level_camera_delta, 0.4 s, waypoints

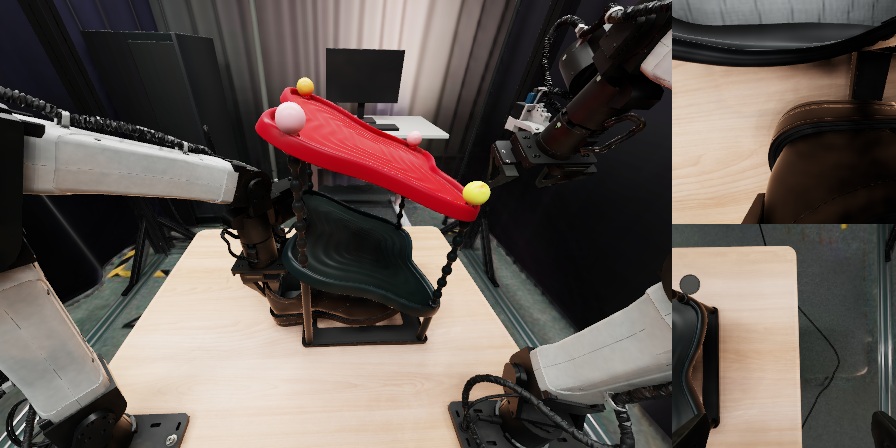R 337 190 414, 0 89 46, 100 -2 3, 94. L -125 410 334, 8 100 -5, 100 -8 -4, 21. Camera 487, 1 58 82, 100 -2 0

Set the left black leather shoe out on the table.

R500500500 L498497501501500499479
